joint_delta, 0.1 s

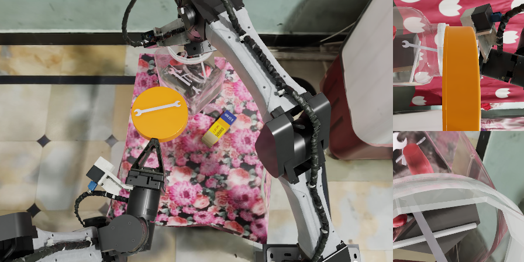R joints 30 136 136 -67 7 -75, 485 -23 233, 39 9 -92, 89 22 40, 16. L joints -75 91 13 80 -66 -87, 222 53 257, 99 -14 2, -2 -2 100, 19. Camera 32 -37 919, 32 1 -95, 0 -100 -1

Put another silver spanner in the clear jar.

R513540519490525492484 L500500500500500500481
